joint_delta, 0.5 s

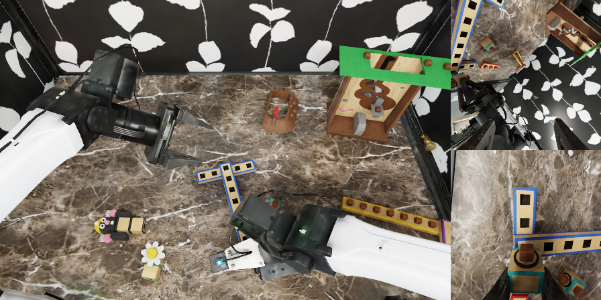R joints 60 82 50 -42 1 -44, 145 -57 74, 14 22 -97, 96 22 19, 31. L joints -19 90 79 -46 53 -80, 303 58 252, 5 -86 -51, 69 -34 64, 64. Camera 1 5 712, 53 1 -85, 0 -100 -1

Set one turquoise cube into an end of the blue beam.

R500508490533498496469 L500500500500500500501
